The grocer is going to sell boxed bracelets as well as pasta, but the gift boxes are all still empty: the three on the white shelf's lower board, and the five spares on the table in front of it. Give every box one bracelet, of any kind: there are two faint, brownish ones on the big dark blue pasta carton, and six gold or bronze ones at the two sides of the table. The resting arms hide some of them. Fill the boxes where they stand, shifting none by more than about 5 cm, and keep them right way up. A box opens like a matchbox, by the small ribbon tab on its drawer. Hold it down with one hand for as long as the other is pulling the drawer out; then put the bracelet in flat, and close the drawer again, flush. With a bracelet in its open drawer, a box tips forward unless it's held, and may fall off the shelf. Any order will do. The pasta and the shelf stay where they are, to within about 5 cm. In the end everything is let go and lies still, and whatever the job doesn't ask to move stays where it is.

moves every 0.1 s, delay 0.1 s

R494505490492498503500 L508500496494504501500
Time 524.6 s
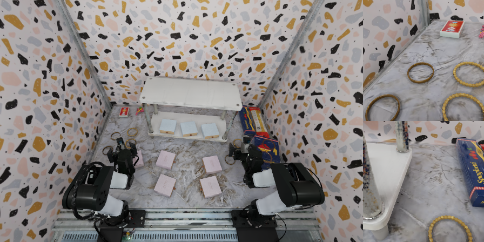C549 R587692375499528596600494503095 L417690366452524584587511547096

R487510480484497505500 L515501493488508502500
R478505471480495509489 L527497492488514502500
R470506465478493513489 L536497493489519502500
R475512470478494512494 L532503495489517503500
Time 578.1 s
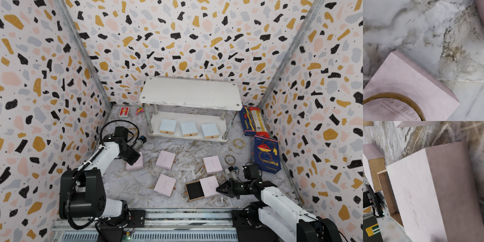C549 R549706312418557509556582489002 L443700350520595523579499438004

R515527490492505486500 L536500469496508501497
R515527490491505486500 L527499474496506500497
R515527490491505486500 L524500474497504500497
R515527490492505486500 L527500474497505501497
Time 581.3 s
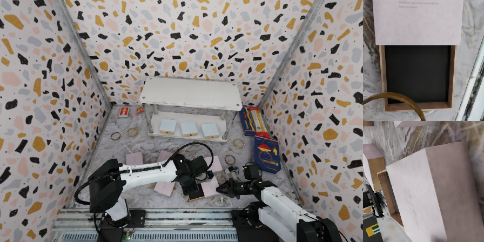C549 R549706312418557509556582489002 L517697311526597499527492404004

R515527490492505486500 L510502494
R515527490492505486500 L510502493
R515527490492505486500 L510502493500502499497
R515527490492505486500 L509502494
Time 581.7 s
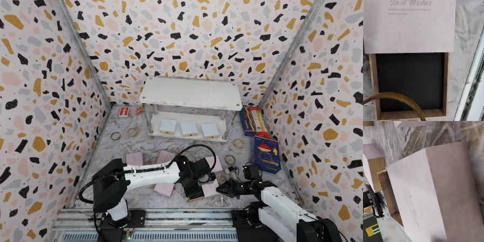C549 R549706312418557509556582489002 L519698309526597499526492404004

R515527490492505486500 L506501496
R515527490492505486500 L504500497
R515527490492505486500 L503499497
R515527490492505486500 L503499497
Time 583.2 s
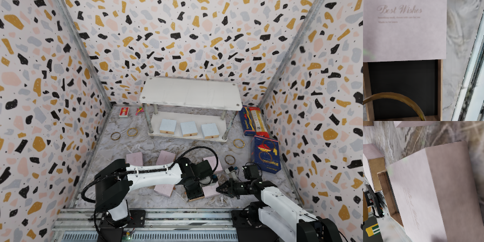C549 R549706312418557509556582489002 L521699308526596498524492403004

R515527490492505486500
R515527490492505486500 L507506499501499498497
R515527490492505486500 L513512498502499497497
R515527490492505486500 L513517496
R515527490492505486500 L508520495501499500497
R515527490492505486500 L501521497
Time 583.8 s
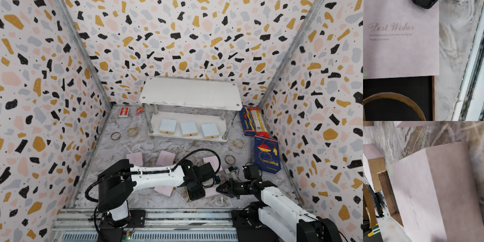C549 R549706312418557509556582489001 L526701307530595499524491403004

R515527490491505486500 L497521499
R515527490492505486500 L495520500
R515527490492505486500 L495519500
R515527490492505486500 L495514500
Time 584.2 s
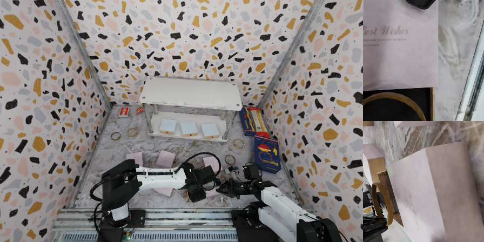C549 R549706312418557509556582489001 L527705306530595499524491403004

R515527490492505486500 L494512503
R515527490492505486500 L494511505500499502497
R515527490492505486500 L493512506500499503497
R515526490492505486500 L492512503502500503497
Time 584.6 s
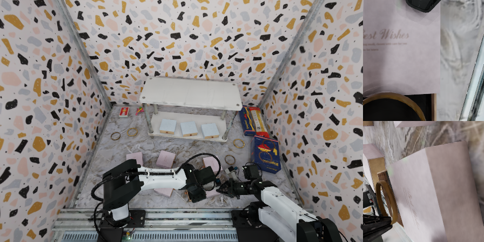C549 R549706312418557509556582489001 L527706306531595499524491403004

R515527490492505486500 L492513503504500502497
R515527490492505486500 L490514501505500502497
R515527490491505486500 L488514500505500502497
R515527490491505486500 L486512500504500503497
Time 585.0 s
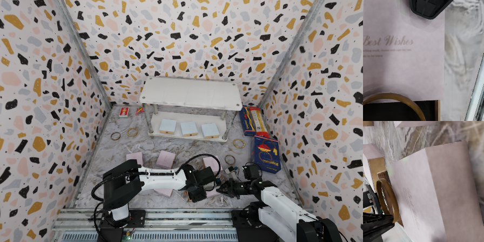C549 R549706312418557509556582489001 L528707307533594502525494403004

R515527490492505486500 L486512499502500504497
R515527490492505486500 L485511499501499505497
R515527490491505486500 L485511499501499505497
R515527490491505486500 L485511499501499505497
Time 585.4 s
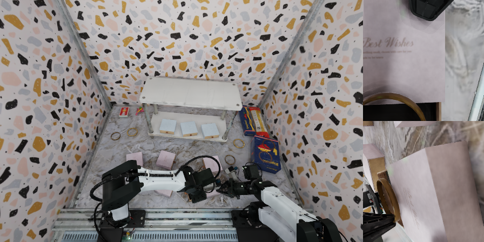C549 R549706312418557509556582489001 L529707308534594504524496403004

R515527490492505486500 L485511499500499505497
R515527490492505486500 L485511499500499505497
R515527490492505486500 L485511499500499505497
R515527490491505486500 L485511499500499505497
R515527490491505486500 L485511499500500505497
R515527490492505486500 L485511499500500505497
R515527490492505486500 L485511499500500505497
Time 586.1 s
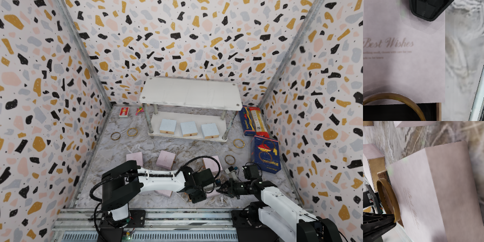C549 R549706312418557509556582489001 L529707308534594505524496403004

R515527490492505486500 L485510498500500506497
R515527490492505486500 L485510498500500506497
R515527490491505486500 L485507498500500507497
R515527490491505486500 L484504497499499507497
R515527490492505486500 L483500497499499507498
R515527490492505486500 L483497496499499507498
R515527490492505486500 L484495496500500506498
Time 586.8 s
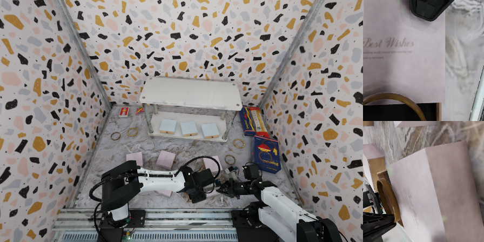C549 R549706312418557509556582489001 L528707307534594505525496403004

R515527490491505486500 L486494497500500505497
R515527490491505486500 L488495497500500504498
R515527490492505486500 L490495498
R515527490492505486500 L492495498
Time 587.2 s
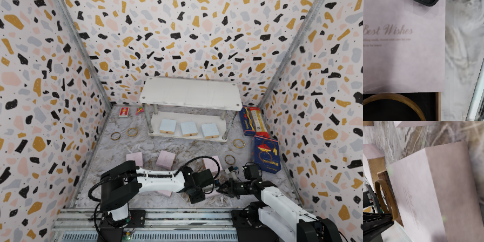C549 R549706312418557509556582489001 L526707307531595504525497403004

R515527490492505486500 L495494499
R515527490491505486500 L497493500
R515527490492505486500 L498493500
R515527490492505486500 L498492501
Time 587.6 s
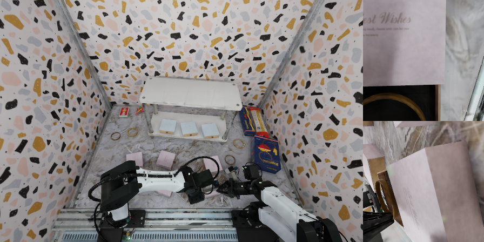C549 R549706312418557509556582489001 L525708306528596504525496403004

R515527490492505486500 L499492501
R515527490491505486500 L499492500
R515526490492505486500 L499492501
R515527490492505486500 L499492501
R515527490491505486500 L499492501
R515527490491505486500 L499492501
R515527490492505486500 L499492501
R515527490492505486500 L500492501
R515527490491505486500 L500494501
R515527490492505486500 L501497500
R515527490492505486500 L501498500
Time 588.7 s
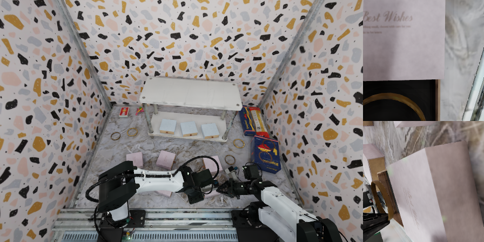C549 R549706312418557509556582489001 L524706306529596504525497403004

R515527490491505486500
R515527490491505486500
R515527490492505486500
R514527490492505486500 L501498500
R515527490491505486500 L501498500
R515527490491505486500 L501498500
R515527490492505486500 L501498500
R515527490492505486500 L502501502
R515527490492505486500 L502504503500500498498
R515527490491505486500 L502506503
R515527490492505486500 L503509503
R515527490492505486500 L501511501
R515527490492505486500 L500513501
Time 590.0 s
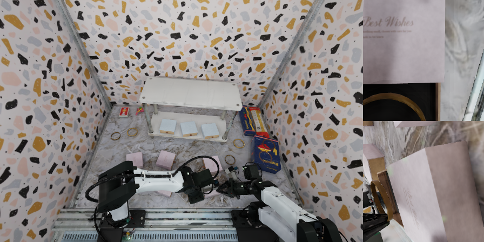C549 R549706312418557509556582489001 L525706307531595505525497403004

R515527490491505486500 L498513500
R515527490492505486500 L498513500499500502498
R515527490492505486500 L498513500
R515527490492505486500 L498512500
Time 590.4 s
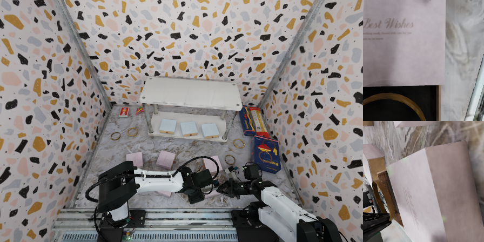C549 R549706312418557509556582489001 L525707307531595505525497403004

R515527490491505486500 L498512500
R515527490492505486500 L498512500
R515527490492505486500 L498512500
R515527490492505486500 L498512500
R515527490491505486500 L498511500
R515527490491505486500 L498508500
R515526490492505486500 L498505500
R515527490492505486500 L499502501
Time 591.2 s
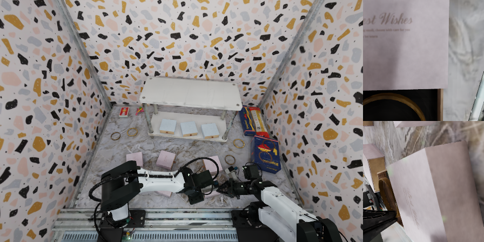C549 R549706312418557509556582489001 L525709307529595505525497403004

R515527490491505486500
R515527490492505486500
R515527490492505486500
R515527490491505486500
R515527490491505486500
R515527490492505486500
R515527490491505486500
R515527490491505486500
R515527490492505486500
R515527490492505486500 L500500500500500500514
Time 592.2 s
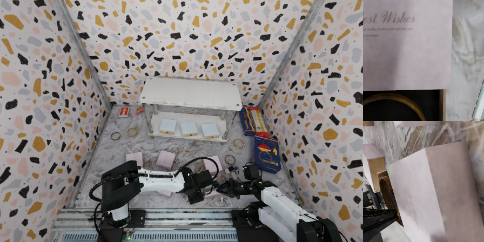C549 R549706312418557509556582489001 L525709307529595505525497403004

R515527490491505486500 L500500500500500500512
R515527490491505486500 L495494499500500501508
R514527490492505486500 L490487498499500503500
R514527490492505486500 L483481499501500499506
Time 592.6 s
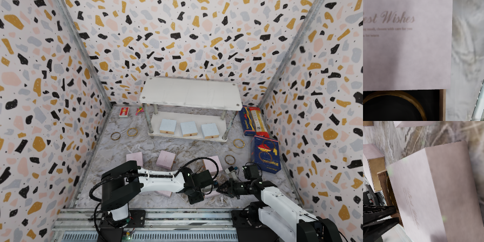C549 R549706312418557509556582489001 L524710307529596505525497403015

R515527490491505486500 L480474502502501494506
R515527490491505486500 L474475504504501488520
R515527490492505486500 L470482505505501486517
R515527490491505486500 L475500505505501486517
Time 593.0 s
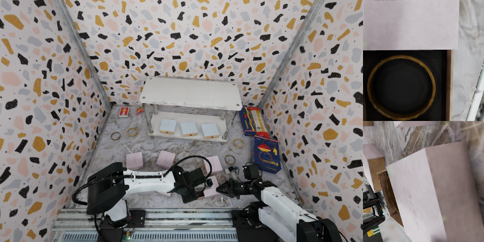C549 R549706312418557509556582489001 L516706308532594507526498403032

R515527490491505486500 L484511506505502486509
R515527490491505486500 L502514508504502487505
R515527490491505486500 L516511509504501488500
R515527490491505486500 L532501508503502490500
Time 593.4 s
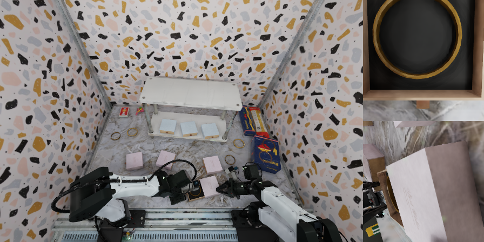C549 R549706312418557509556582489001 L506712309537592510526500404044

R515527490491505486500 L536500505501502495500
R515527490492505486500 L540496505500502497500
R515527490491505486500 L547489507500501496500
R515527490491505486500 L548488507501501496500
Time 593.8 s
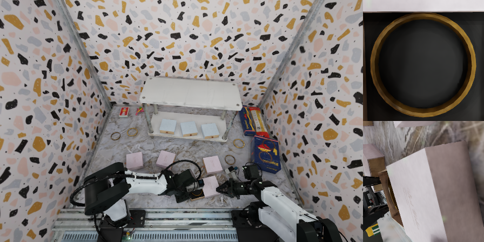C549 R549706312418557509556582489001 L514716311538592510526500403044

R515527490492505486500 L545489506500500497500
R514527490491505486500 L538491505
R515526490492505486500 L533492504
R515527490491505486500 L527492502500499497500
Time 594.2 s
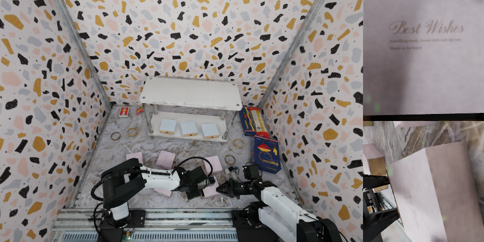C549 R549706312418557509556582489001 L527714315540591510524500403044

R515527490491505486500 L524492501
R515527490492505486500 L516493499
R515527490491505486500 L516491499500499496500
R515527490491505486500 L516489500501499495500
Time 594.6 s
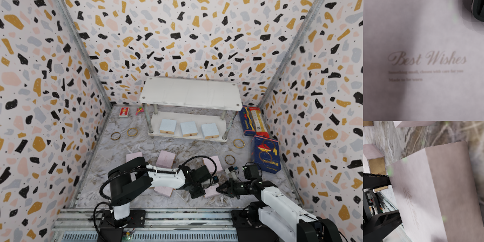C549 R549706312418557509556582489001 L530715315538592509524499403044

R515526490492505486500 L516489500501500495500
R510518494494504491500 L504480498500499497500
R506509498497502496500 L492472496499499499500
R503494495495503497500 L476460496499499500500
R500478492492503499500 L463451496499500500500
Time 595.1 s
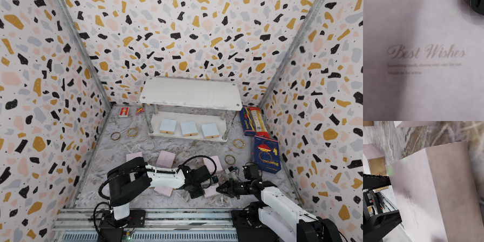C549 R549706312418557509556582489001 L528713315537593508525499403044

R494472502495508498500 L456457500
R487468517501511498500 L453471501497501503500
R483473525502515497500 L454482500496502504500
R488480529502517497500 L464489496496503504500
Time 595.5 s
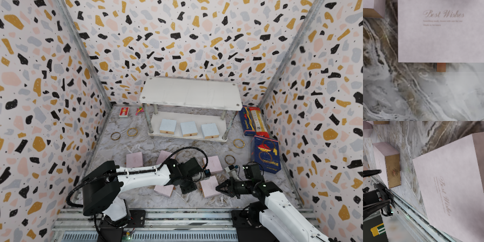C549 R546697312418557510556582488001 L517700317538592511527500404044

R483479535505519499500 L464488497497504502500
R476475538509519502500 L464486499498504501500
R468470540513519505500 L460485503498504501500
R473471539512518506500 L468486500498504500500
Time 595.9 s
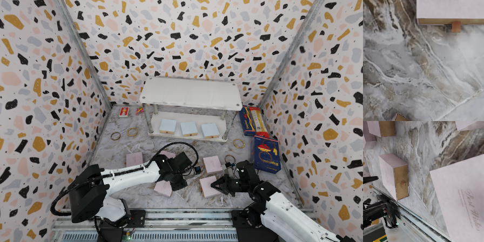C549 R539694315421559517557581485001 L505698319536593509527499404044

R470471540511518506500 L468488499497504500500
R464472538509516505500 L465489498497505501500
R456471536509514505500 L460488500497504501500
R463472533509513506500 L468488497497505500500
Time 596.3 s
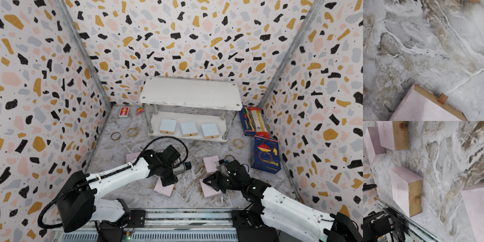C549 R529693319423559524557581484001 L494694323535593509528499404044

R464473533509514507500 L469490496497505500500
R461474532508514507500 L467490497497506500500
R454477531507514506500 L463489500498505499500
R461478528507513506500 L471489498498505499500
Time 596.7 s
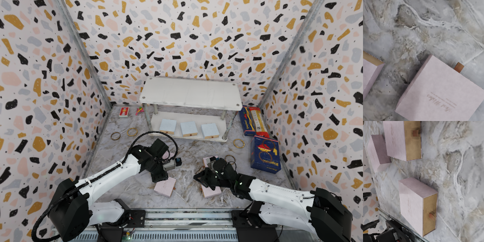C549 R518692323426561528558579482001 L483692326533594508528498404044

R462478528507513506500 L472490497499506498500
R461479528507513505500 L471491499499506498500
R454482528506513504500 L466489504500505498500
R462483524506512505500 L475490501500506498500
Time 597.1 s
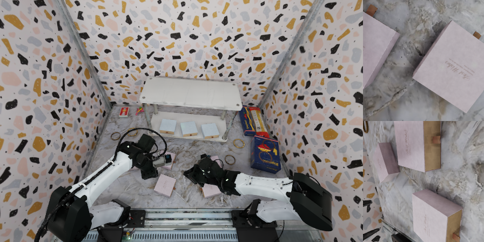C549 R506691328428561534558579480001 L471691328532594507529498404044

R465485524506513504500 L476490503501506498500
R465487525505513503500 L474490506501506497500
R459489526505513502500 L467491510501504498500
R468490521504512502500 L477492507501505498500
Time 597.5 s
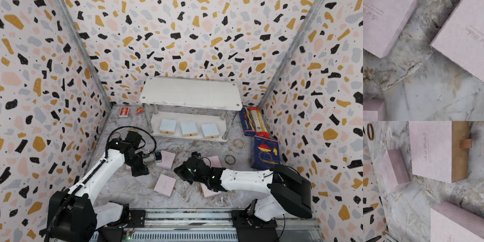C549 R493690332431561539557579479001 L459691332531595508530499405044

R471492519504512501500 L478495506501506498500
R471494519504512500500 L476496507501505498500
R464494521504513500500 L468498511501503498500
R471495518504511500500 L476497509501504498500
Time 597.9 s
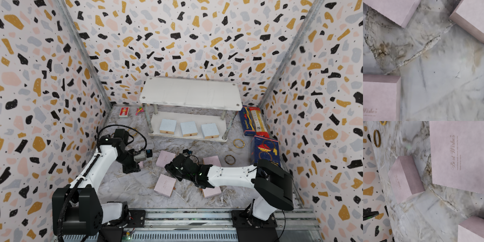C549 R482689336433560544557579478001 L448692335530595509531499405044

R471495518504512500500 L477496510501504498500
R469494519504512500500 L474496511501504499500
R462494521504513500500 L467498513
R471495517504511500500 L475497509501503499500
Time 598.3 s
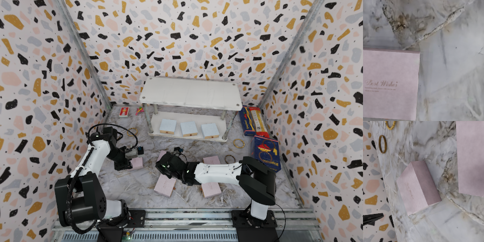C549 R471689340436560548556579476001 L437693340529595510531500405044

R472497517504511500500 L476498508501503499500
R472499517504512500500 L475498509
R468499518504512501500 L471499511500501500500
R472500515504511501500 L475500509
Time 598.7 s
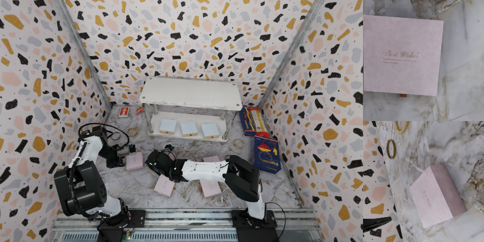C549 R459688344439559553555580475001 L426695343528595510532501405044

R485501511503509500500 L487498505
R488502510503509500500 L493499504
R489504510503508501500 L496500505
R487505510503507502500 L496501506
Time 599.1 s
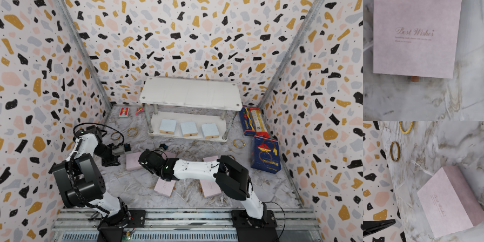C549 R453688346441558556554580474001 L421697345528596510531500405044

R488506508503507502500 L496501506
R490504507503507502500 L497500505
R489501507503507503500 L497499505501499499500
R490500506503506503500 L497499505
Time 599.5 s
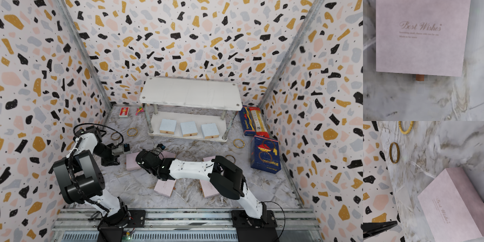C549 R449690348441558556554580473001 L419699346528596509531500405044

R490501506503506502500 L497499505
R491502506503506502500 L498499505
R494501505503506502500 L500497504
R497501504503506502500 L501495502
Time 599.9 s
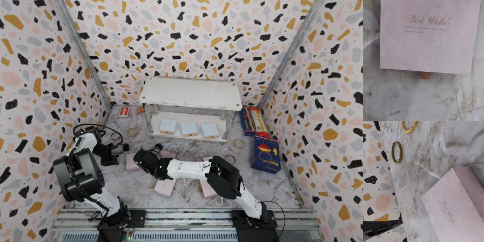C549 R447691349441557557553581474001 L417701347528596510532501405044

R498500504503506502500 L502494501
R498500503503506502500 L502494501
R498500503503506502500 L502494501
R498500503503506502500 L502494501
R498500503503506502500 L502494501
R498500504503506502500 L502494501
R497499503502505502500 L503495499
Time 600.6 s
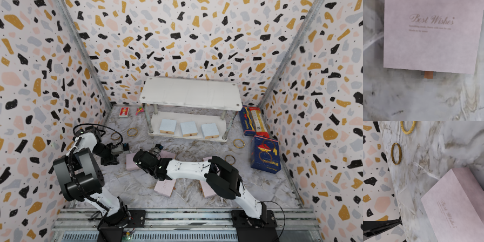C549 R447692349442557558553581473001 L417700348527596511532502405044

R498497504502504502500 L504497497
R498494504502503502500 L504498496
R499494504502502502500 L504498497
R499495504502502502500 L503498498
